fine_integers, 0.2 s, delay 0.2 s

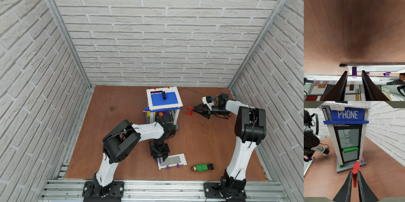R 425 -202 134, 17 97 -18, 98 -17 0, 11. L 144 17 24, -40 -8 -92, 18 -98 0, 31. Camera -121 68 897, 62 0 -78, 1 -100 1
42484,-20163,13409,-14812,-12435,-12333,1085,14415,1666,2430,30216,2742,-6353,3065

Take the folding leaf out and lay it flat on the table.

42461,-20154,13435,-14808,-12414,-12326,0,15095,1906,5368,30249,2754,-6274,3044
